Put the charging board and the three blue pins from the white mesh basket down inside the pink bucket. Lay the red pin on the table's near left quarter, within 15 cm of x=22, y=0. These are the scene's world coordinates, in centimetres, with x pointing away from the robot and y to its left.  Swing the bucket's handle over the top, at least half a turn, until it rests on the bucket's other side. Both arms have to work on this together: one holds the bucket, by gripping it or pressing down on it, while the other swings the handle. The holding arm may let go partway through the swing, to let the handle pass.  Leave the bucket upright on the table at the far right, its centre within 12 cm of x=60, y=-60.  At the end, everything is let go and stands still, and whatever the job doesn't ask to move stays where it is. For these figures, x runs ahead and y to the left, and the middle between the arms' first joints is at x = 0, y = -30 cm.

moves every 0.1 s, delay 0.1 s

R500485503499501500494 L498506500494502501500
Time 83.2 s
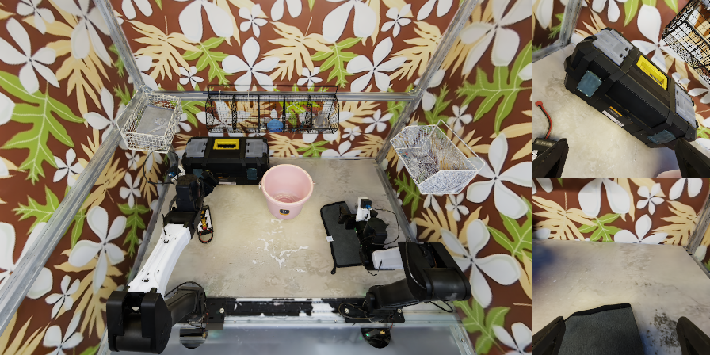C552 R590698368499524597600503500093 L440659373485541590577448536093

R501471505497502500494 L495512501488504501500
R501463508498502501500 L496513501486505501500
R501461509496503501491 L494510502486505502500
R501475507489503501491 L496510500486506502500
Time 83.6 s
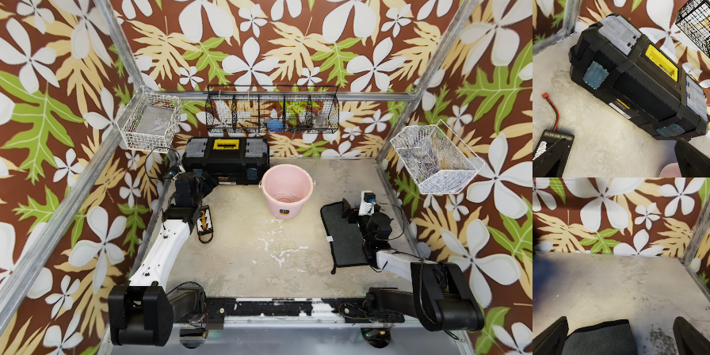C552 R590686371500520598600502500086 L439663374487551585578452540093

R502476506487504501495 L495511500485507502500
R502481504489503501500 L496509499488505502500
R502479503490504502491 L496509499488505502500
R502478503489504502491 L497510499487506502500
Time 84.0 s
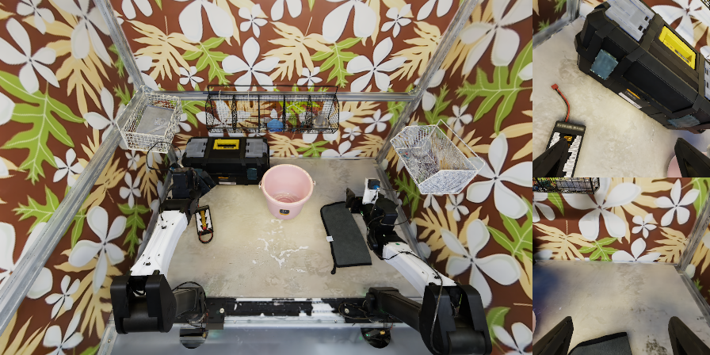C552 R590675373502525597600503498077 L437667374490562578581459543093

R502467505491504502495 L494510500486506502500
R502468503494504501500 L495508499488505501500
R502469502494504501491 L495509498488505501500
R502470502492504501491 L496510498487506501500
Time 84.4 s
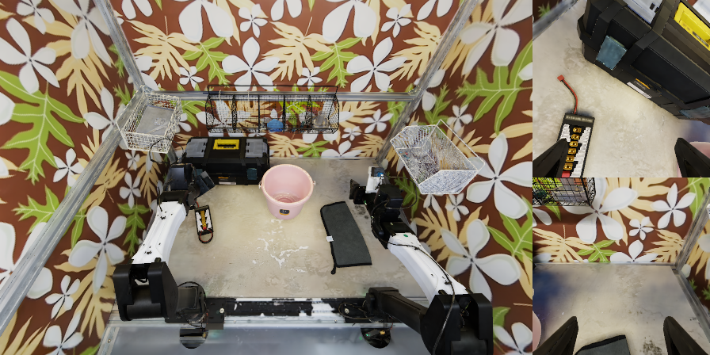C552 R591665375504531595600503495069 L436670374493572569583465544093

R502462505493504502495 L494510499486506502500
R502468504494503502500 L495508499488505502500
R503474504493503502491 L495509497487505502500
R504476504491504501491 L495510497486505501500
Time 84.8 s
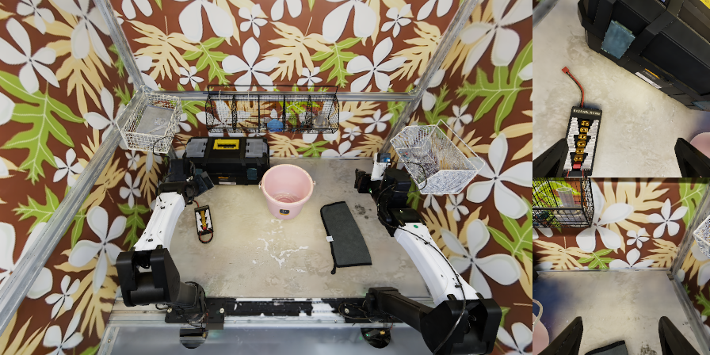C552 R591651377505534594600504493060 L435674374495580560585472544093

R504467506491504501495 L493512498485506501500
R504471504494504501500 L494510497488505501500
R510474504493504501487 L495512495487505501500
R516478505490505501487 L495511495486505501500
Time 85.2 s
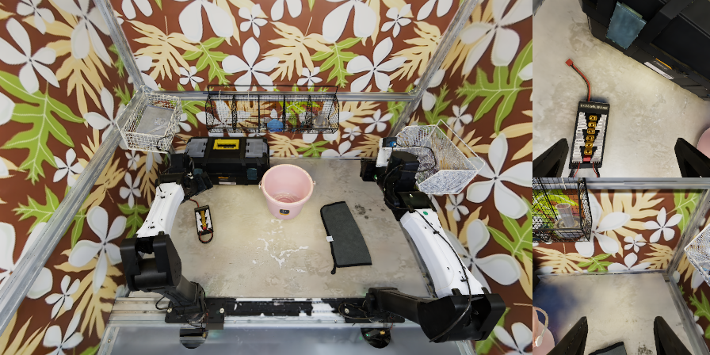C552 R592640380507538592599504490051 L433677375497587549587478543093

R521472509489506502493 L493512497484506502500
R518479505492505502500 L494510496487504501500
R524489504492504502494 L494512494485505501500
R531498504491503502494 L493513493484505501500
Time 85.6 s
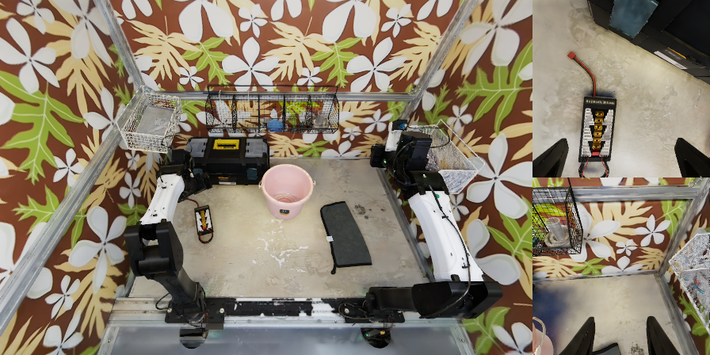C552 R597630383512544589599504485040 L432681375498592538590485542093

R536498509491503502500 L492513495483505501500
R537501509493501501495 L491516493481506502495
R535506508494499501495 L491517491480506502495
R534509507495498501500 L491516490480506502500
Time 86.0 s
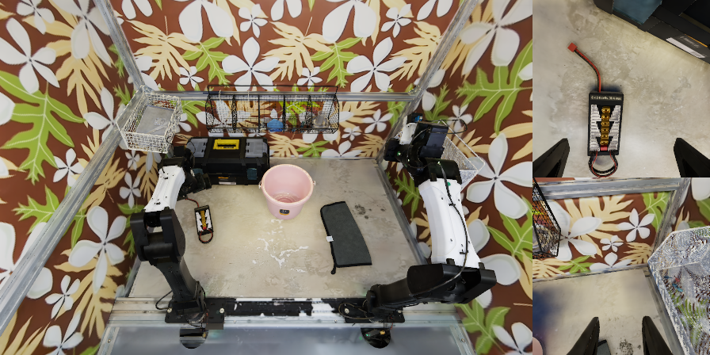C552 R609629386516550585598505479033 L430685376499597525592491538090

R534510509495498500500 L490516489480506502500
R533510510496498500500 L490516487479505502500
R531508509497498500500 L490515487480505502500
R521505506 L491511486484504502500
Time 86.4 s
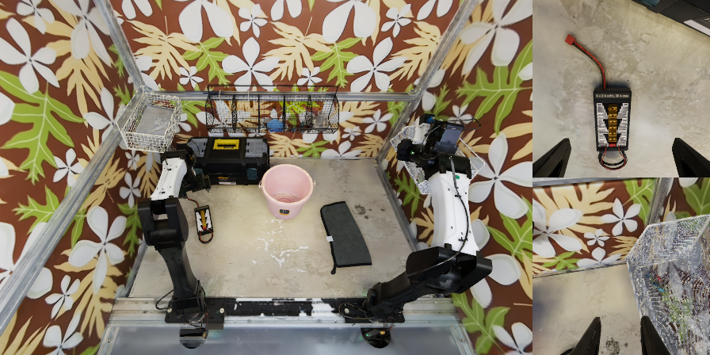C552 R622634388517555582597504476031 L429689377499600509594498534089

R517503506499497500493 L493506486488502502500
R514501506500497500493 L494501487492501502500
R516500506 L495499490494500501500
R515502505 L495500492495500501500
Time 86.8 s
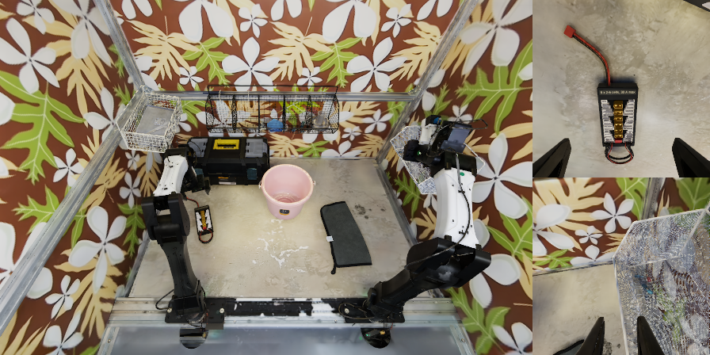C552 R628636389517557580597505477025 L428691376498600501595501531089

R512501505 L495501493496500501500
R510499506501498499500 L496502494496500501500
R510497506 L497502496
R511497506 L499502498
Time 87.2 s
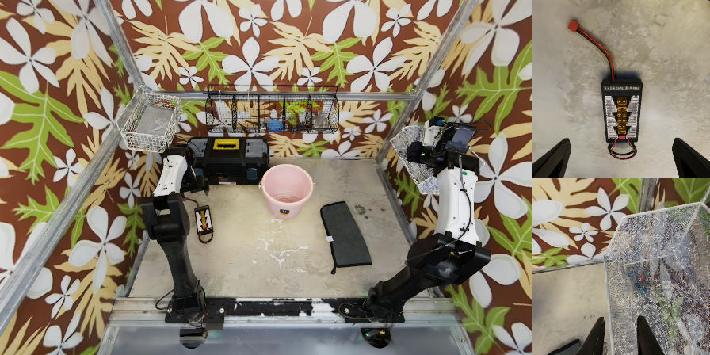C552 R632638389516558580597505477025 L427691375498600498595503531089

R511497506501499499500
R510497505
R507496505
R504497503
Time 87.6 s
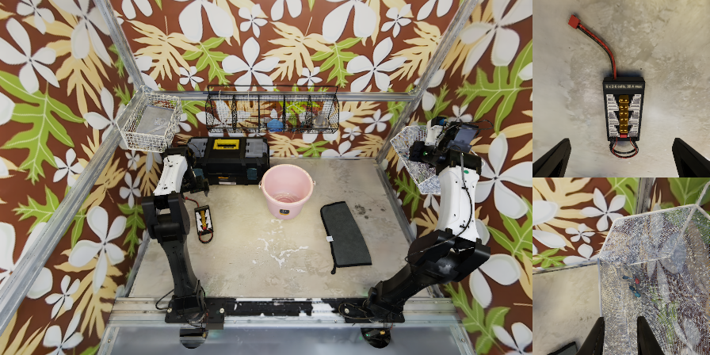C552 R635639390517558579597505476025 L427692374497600497595504531089

R503496503
R503496503
R503496503
R503496503
R502498502
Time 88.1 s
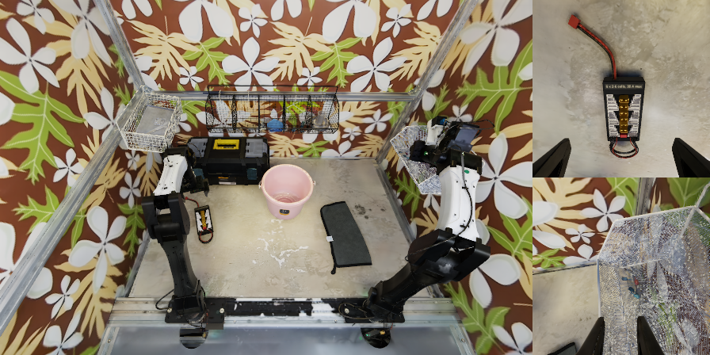C552 R635638391516558580597505477025 L427692374497600497595504531089

hold
hold
hold
R506508508497493499500
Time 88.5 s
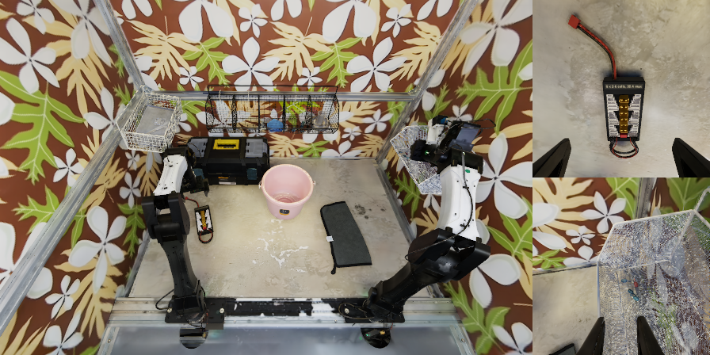C552 R635638391516558580597504478025 L427692374497600497595504531089

R511517516495486498500
R515525522492480498494
R512532520490478499494
R503525513491481500500
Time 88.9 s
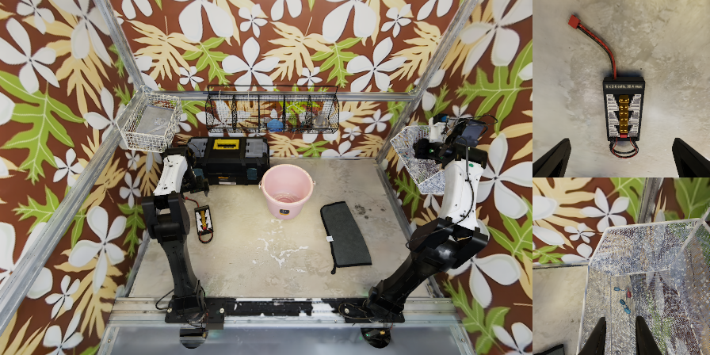C552 R642641397509560580599501488021 L427692374497600497595504531089

R496521507492483500500
R493517503493485500500
R495516503493487500500
R497518501493489501500
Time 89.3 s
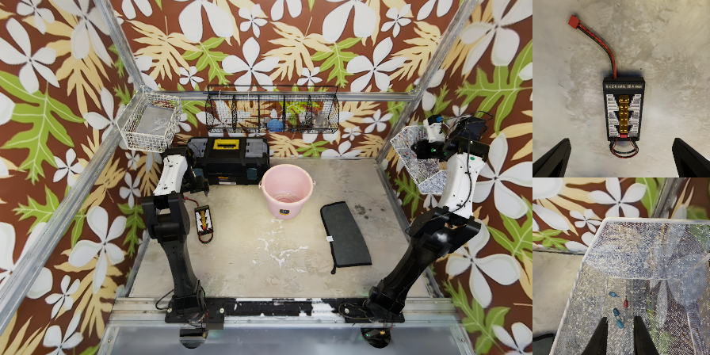C552 R644646402498565576600499504019 L427692374497600497595504531089

R497520498491493502500
R495520496491496502500
R494518495491497502500
R494517495491498502500
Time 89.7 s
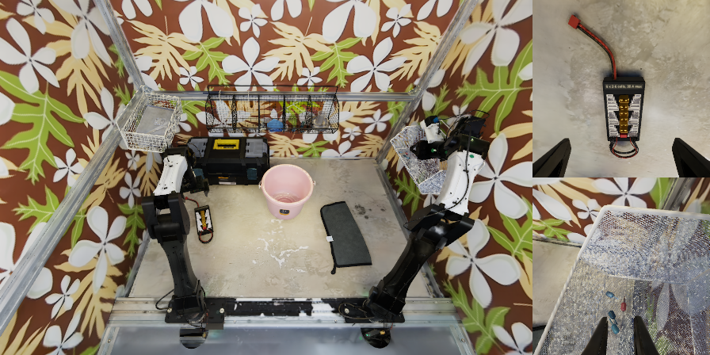C552 R645650403494568573599499510019 L427692374497600497595504531089

R495517497491499501500
R495519496491500501500
R494518495492500502500
R495514495493500502500
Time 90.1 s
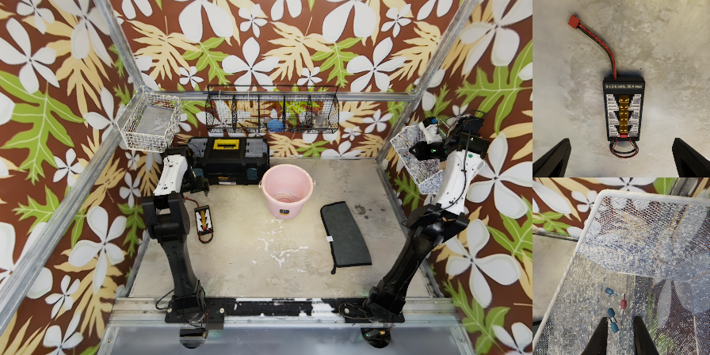C552 R645652403493571570599499511019 L427692374497600497595504531089

R496512497494500501500
R496511498495500501500
R495511497495500501500
R496510497496500501500
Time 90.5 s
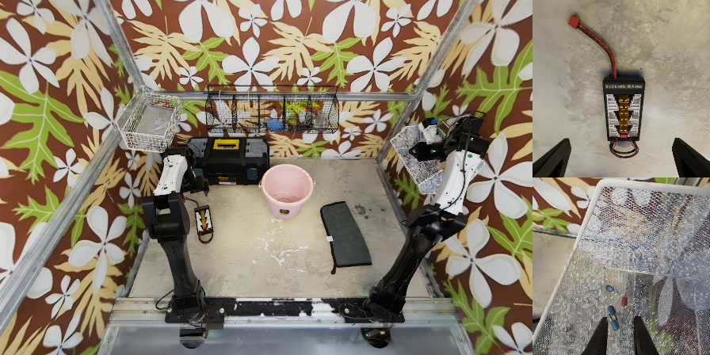C552 R645653402493572569599499511019 L427692374497600497595504531089

R496508498497500501500
R496498499
R496486500503500498500
R497483500504500497500
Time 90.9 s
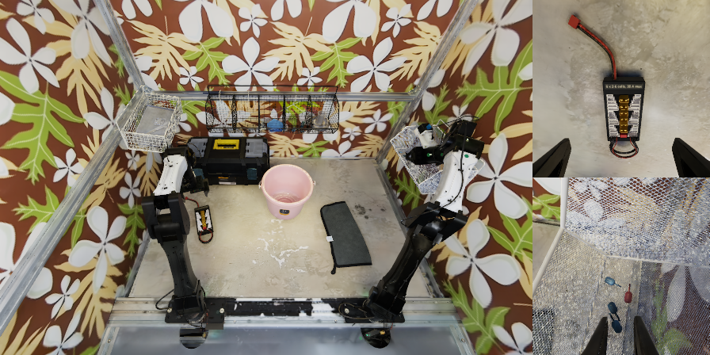C552 R645659401491577564599503511019 L427692374497600497595504531089

R499485500504500498500
R500489499503500499500
R501494500
hold
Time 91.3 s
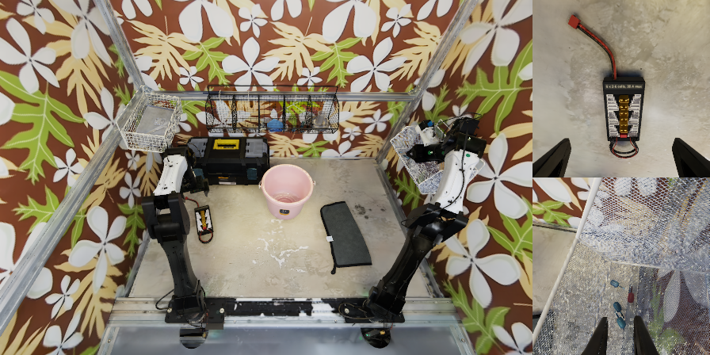C552 R644655401492575566599500511019 L427692374497600497595504531089

R501503501
R501508501
R500509501
R500509501
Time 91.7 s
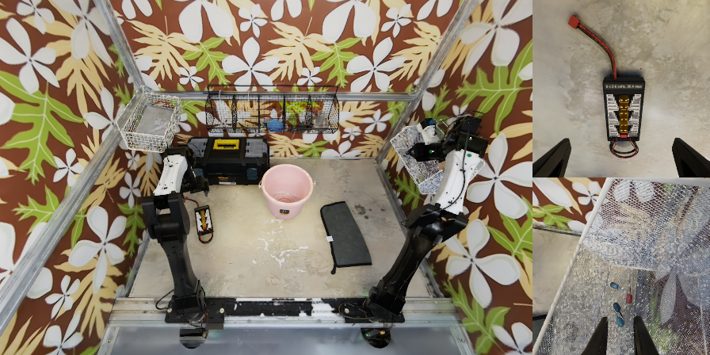C552 R644653401493573567599499511019 L427692374497600497595504531089

R500509501
R500509501
R499509501
R499509501
R500508501
R501503501
hold
R499497500
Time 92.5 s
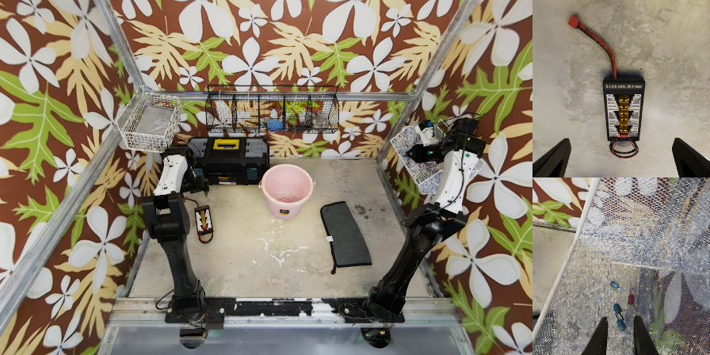C552 R644656402491575566599501512019 L427692374497600497595504531089

R499495499
R499495499
R500495499
R499497501
R499500504
R500502504
R501504503
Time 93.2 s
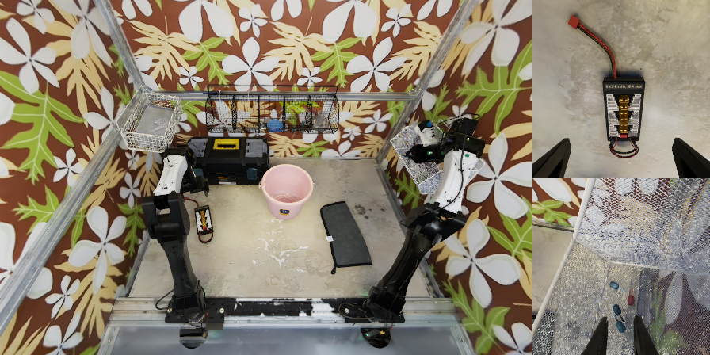C552 R644657402491575565599502512019 L427692374497600497595504531089

R501504501
R500496500503500498500
R500498498502500498500
R501500499
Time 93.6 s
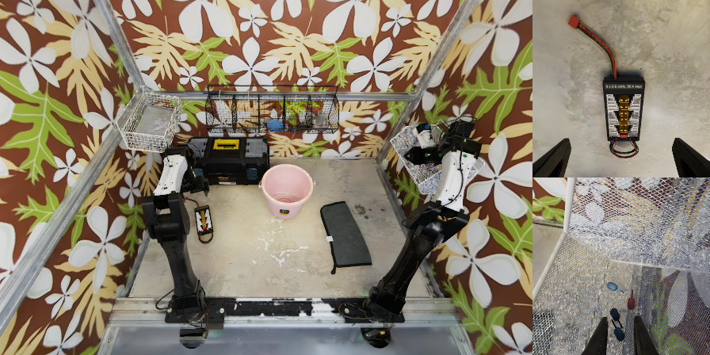C552 R644660402490575565599502512019 L427692374497600497595504531089

R501503499
R501505498
R501505498
R501505497
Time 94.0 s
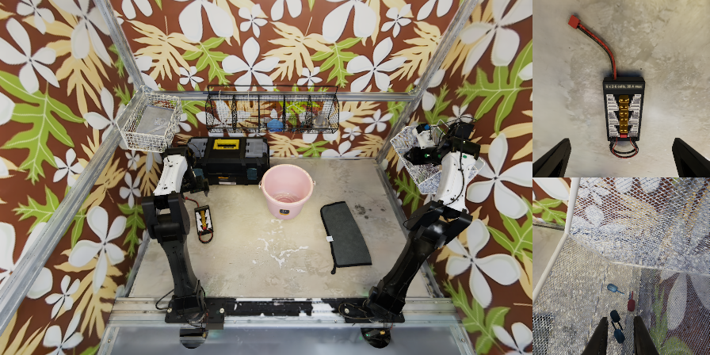C552 R644660403491574567599501512019 L427692374497600497595504531089

R500505497
R500505497
R500505496
R500505496
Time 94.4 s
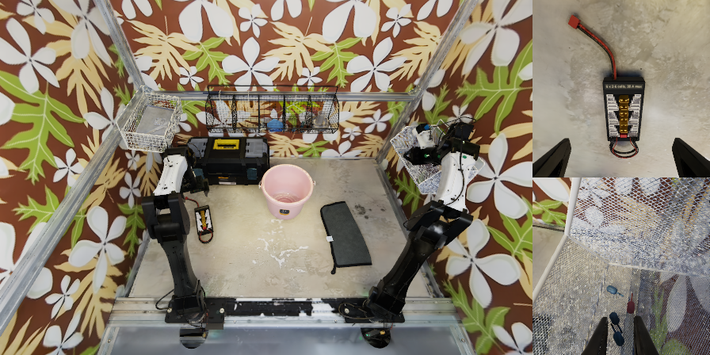C552 R644660403491573567599501513019 L427692374497600497595504531089

R500505496
R500505496
R500505496
R500504496
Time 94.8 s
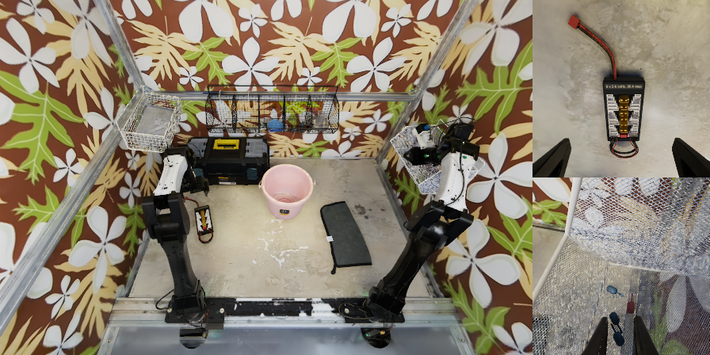C552 R644660403491573568599500513019 L427692374497600497595504531089

R500504496
R500504496
R499504496
R499504497
R500503497
R500503498
R500503498
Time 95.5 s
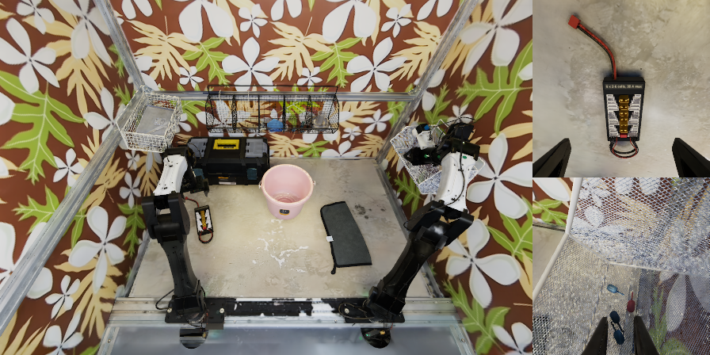C552 R644660403491573567599500513019 L427692374497600497595504531089

R500503499
R500503499499501500495
R500503499499501500495
R500503499499500501492
R500503500500500501494
R500503501500500501495
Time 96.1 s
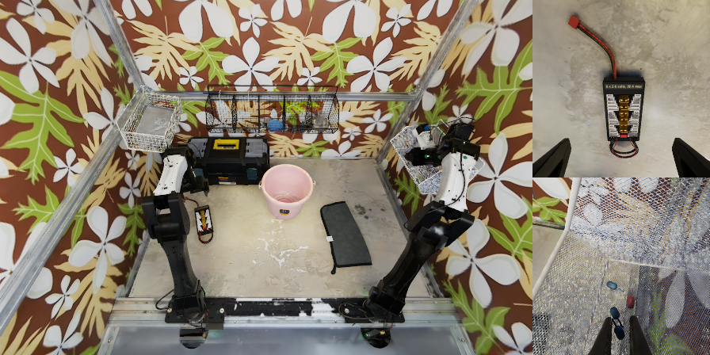C552 R644660402492574567599500512011 L427692374497600497595504531089

R500503502500500501495
R500503502500500501495
R500503502500500501495
R500503502500500501495
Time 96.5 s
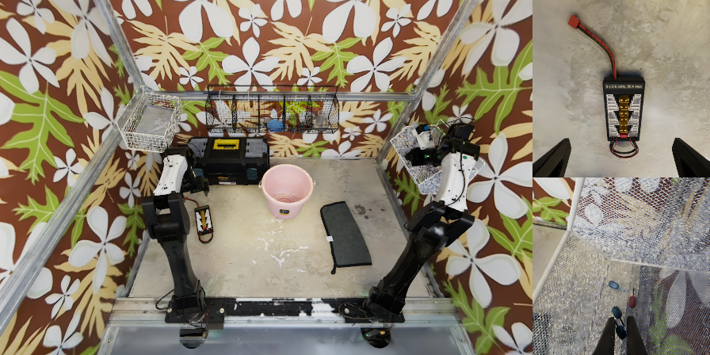C552 R644660402492574567599500512008 L427692374497600497595504531089

R500495503502500501506
R499487504504500501500
R499480504506500501500
R499473506508500501500
R501473510509500500500
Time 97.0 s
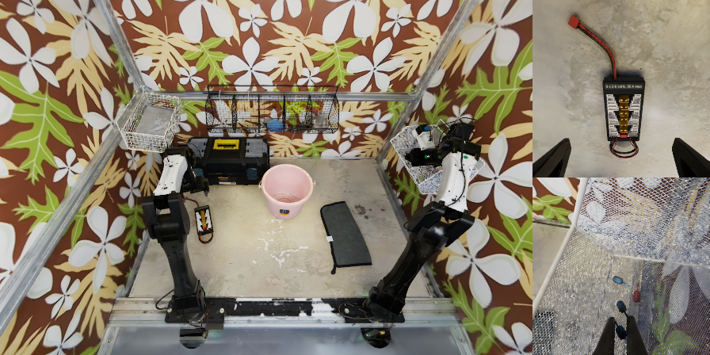C552 R643660400491575565599502512008 L427692374497600497595504531089

R502474512510499499500
R502478512510499498500
R502480512510499498500
R503480513510498498500
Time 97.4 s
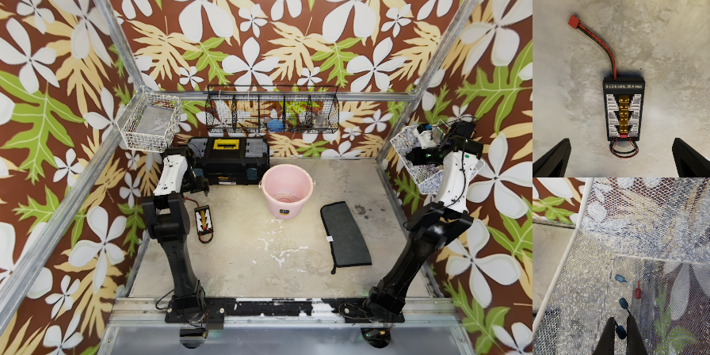C552 R642658400491576565599503511008 L427692374497600497595504531089

R503479513511498497500
R503479512511498497500
R502483510509499498500
R502486507507499498500
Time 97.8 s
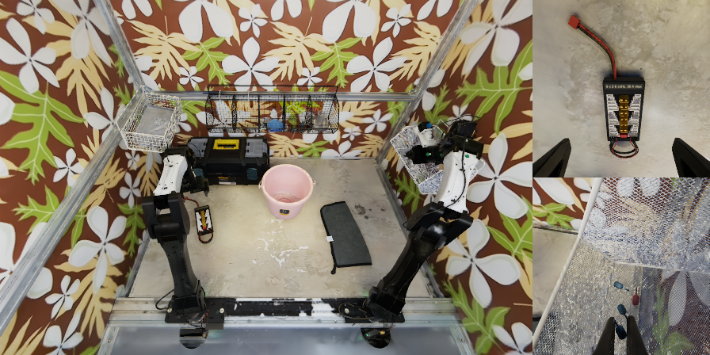C552 R643657402490573568599502512008 L427692374497600497595504531089

R501489503504500498500
R501492501
R501494499
R500494499
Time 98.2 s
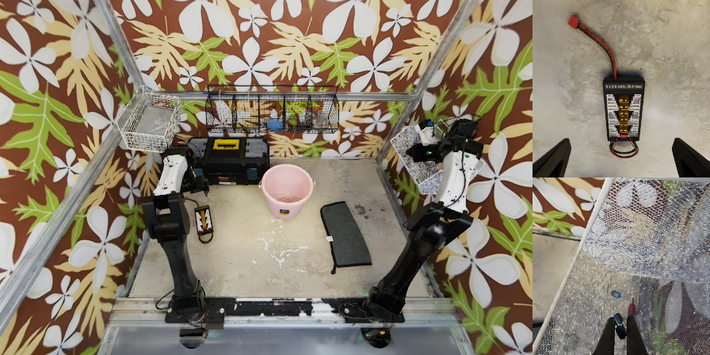C552 R643655404490570570599501512008 L427692374497600497595504531089

R500494498
R500495498
R500496498
R500496498
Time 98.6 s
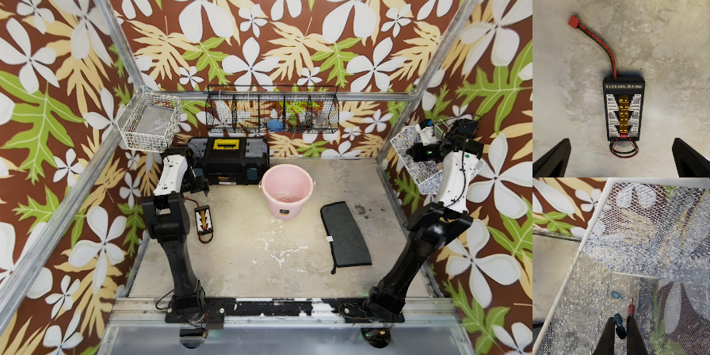C552 R643655404491570571599501512008 L427692374497600497595504531089

R500497498
R500497498
R500499498
hold
hold
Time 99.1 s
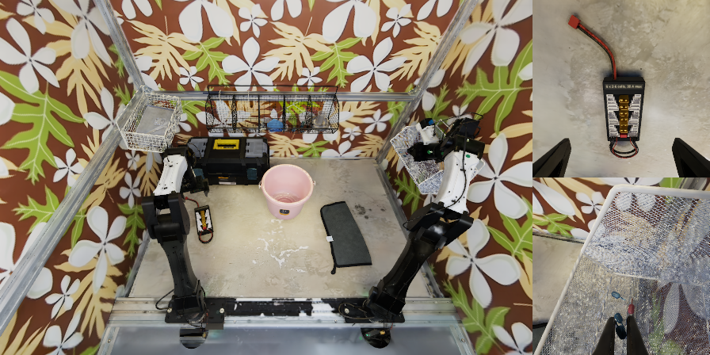C552 R643653404491570571599500512008 L427692374497600497595504531089

R500503499
R500503500
R500503500
R498490496502501501500
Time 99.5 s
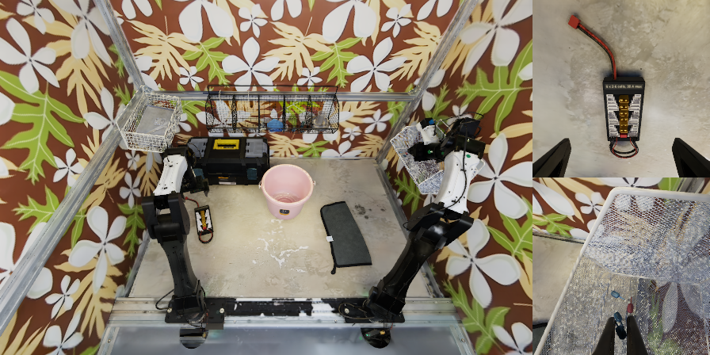C552 R643653403492570571599500512008 L427692374497600497595504531089

R496478492505503502500
R490465483507510503500
R485455478509516503500
R479456479510518502500
R476461484511517501500
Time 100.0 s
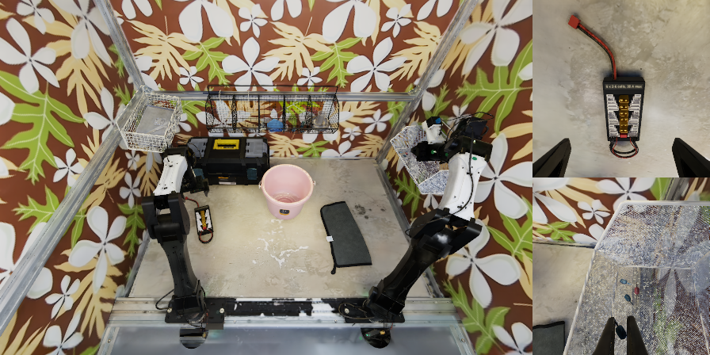C552 R640644396497567574600503501008 L427692374497600497595504531089

R478476493508514501500
R476490497505510502500
R474498499502507501500
R467502496500504501500
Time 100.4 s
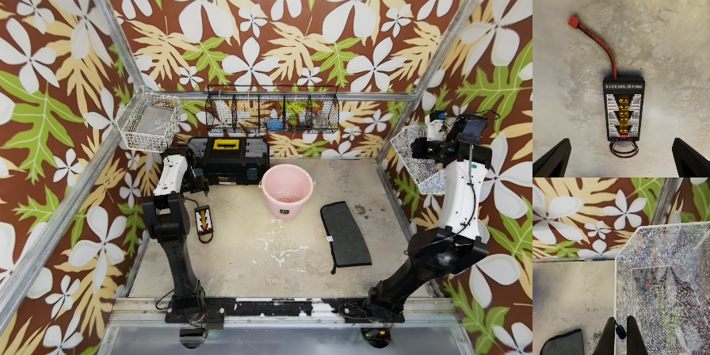C552 R629634389506561579599504490008 L427692374497600497595504531089

R477499499501503500500
R476499498502503499500
R473502499502503499500
R465507498
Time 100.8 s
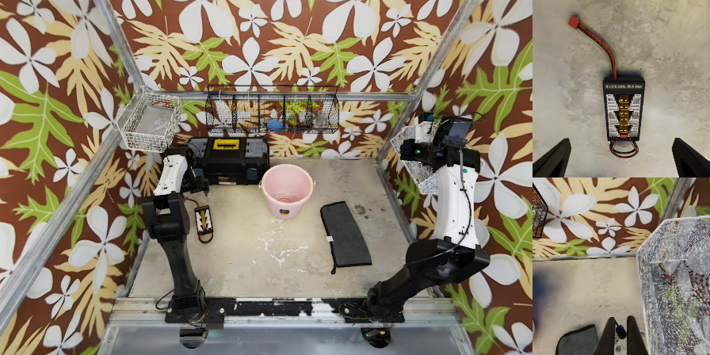C552 R619634386506562579599504489008 L427692374497600497595504531089

R473503502
R475503503502501499500
R473505504501500499500
R466510502499498499500
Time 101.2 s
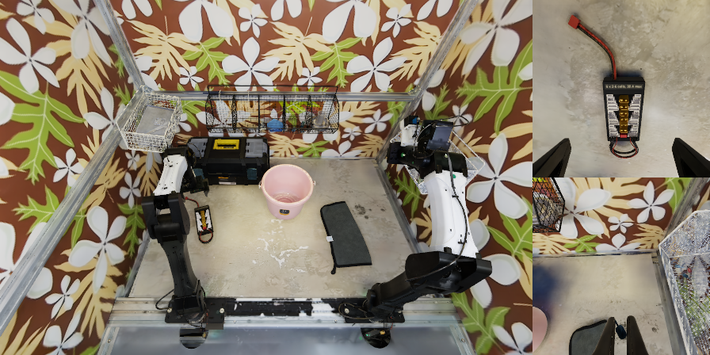C552 R608635384505562578599504490008 L427692374497600497595504531089

R458510502497494498500
R459511502495492498500
R460513501493491497500
R474512501494494498500
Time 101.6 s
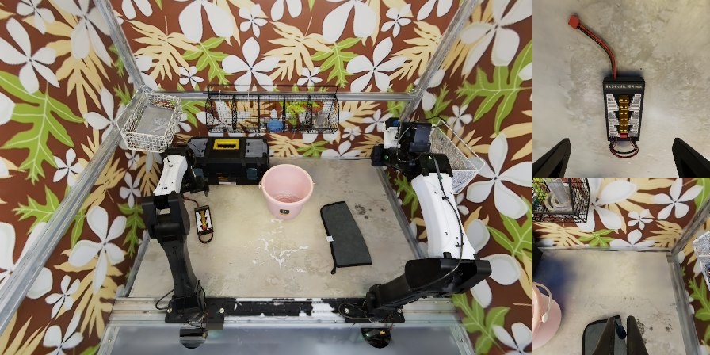C552 R594637383499564577600503498008 L427692374497600497595504531089

R473513502493493497500
R469516504493492497500
R460519505491490497500
R468519505493492497500
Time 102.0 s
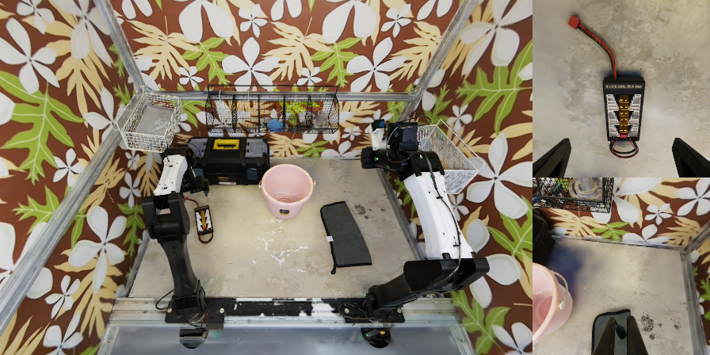C552 R584638381494568574600502507008 L427692374497600497595504531089

R470520505492493497500
R468520504492493497500
R460521505492492497500
R468519506493494497500
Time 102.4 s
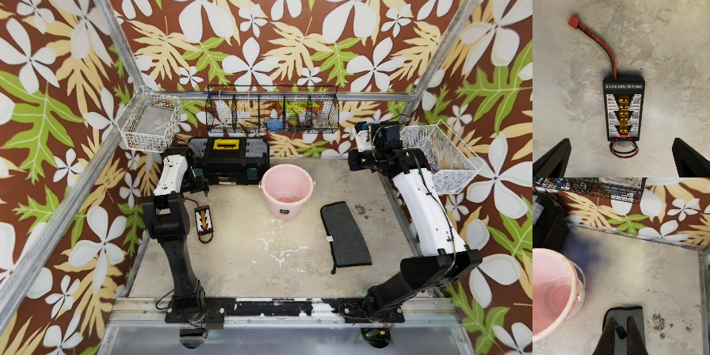C552 R573641381488572569599501516008 L427692374497600497595504531089

R469520505493494497500
R468519505493494497500
R460520505492492497500
R468519504493494498500
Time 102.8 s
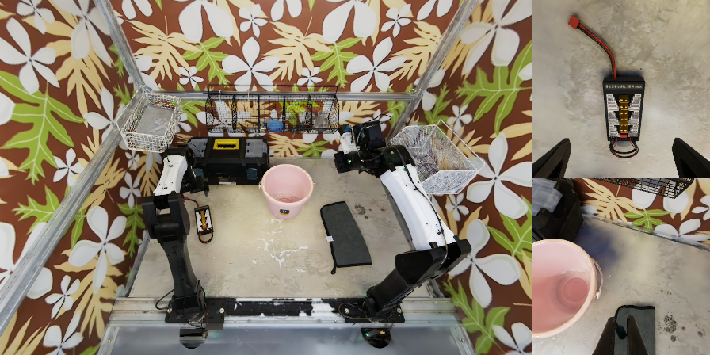C552 R562644380484575564597500525008 L427692374497600497595504531089

R468521504493494497500
R467521503492493497500
R459522504492492497500
R466521503493493497500
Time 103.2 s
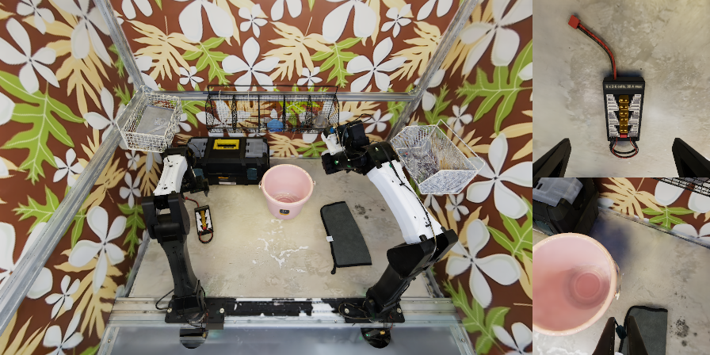C552 R552647380480578559595500532008 L427692374497600497595504531089

R467524501492493497500
R465522501492493497500
R460521503492492497500
R465522501492493497500
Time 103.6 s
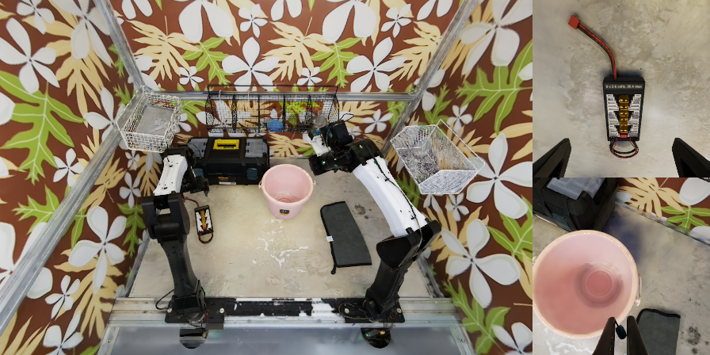C552 R541649380476581553592501540008 L427692374497600497595504531089

R471524500492494497500
R476523499492495497500
R476520500493495497500
R476520500493495498500
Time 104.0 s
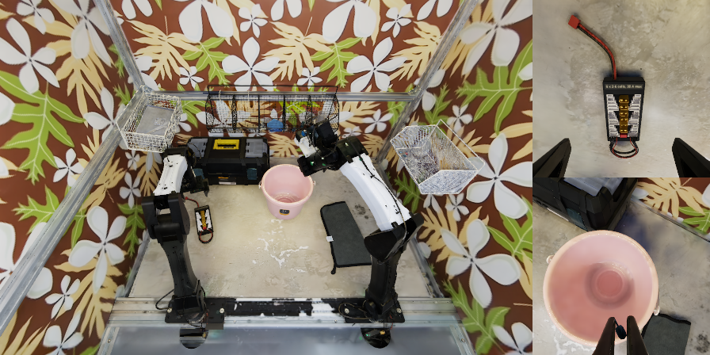C552 R533652380475584549589501545008 L427692374497600497595504531089

R480521499493495497500
R484521499493496498500
R485520500494496498500
R484519500494496498500
